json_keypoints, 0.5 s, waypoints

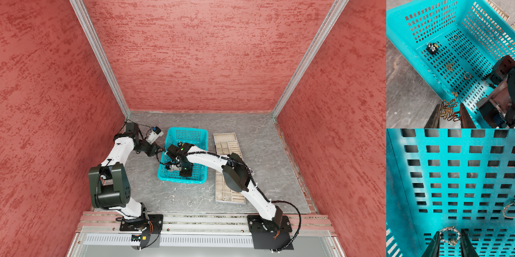R 248 97 16, 0 0 -100, 100 -7 0, 27. L 337 243 141, 30 -63 -71, -72 -64 26, 25. Camera -122 62 880, 63 0 -77, 1 -100 0
{"right": {"points": [247.7, 97.5, 136.1, 224.5, 98.9, 16.1, 271.0, 95.6, 16.1]}, "left": {"points": [300.0, 319.1, 226.5, 320.2, 228.8, 146.8, 352.9, 257.7, 135.1]}}

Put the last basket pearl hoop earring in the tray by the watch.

{"right": {"points": [234.9, 70.3, 207.7, 218.9, 82.0, 87.5, 261.0, 79.4, 89.1]}, "left": {"points": [353.7, 240.5, 231.4, 381.2, 153.2, 151.3, 406.0, 181.1, 139.1]}}
